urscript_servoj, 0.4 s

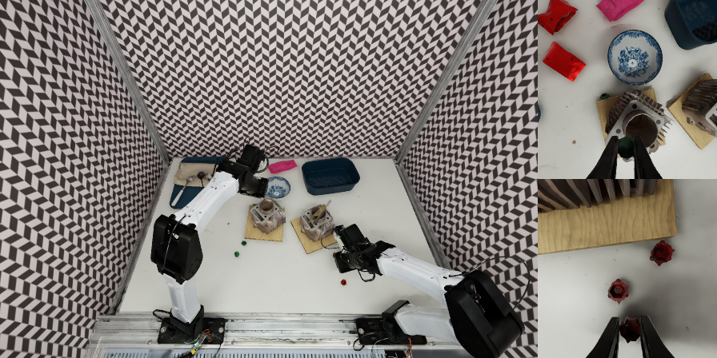R joints 29 73 30 -27 4 13, 217 -197 23, 31 9 -95, 27 -96 0, 18. L joints -25 107 98 -53 2 -10, 416 104 178, 40 -23 -89, -30 -95 11, 18. Camera -115 61 899, 63 1 -78, 0 -100 -1
servoj([0.5145, 1.2716, 0.5191, -0.4757, 0.0771, 0.2262]) # right
rq_move(206) # right
servoj([-0.4351, 1.8626, 1.7048, -0.9218, 0.0284, -0.1728]) # left
rq_move(205) # left

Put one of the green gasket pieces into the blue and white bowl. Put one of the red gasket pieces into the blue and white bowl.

rq_move(251) # right
servoj([-0.4600, 2.3820, 2.2715, -1.0072, -0.0140, -0.0767]) # left
rq_move(254) # left
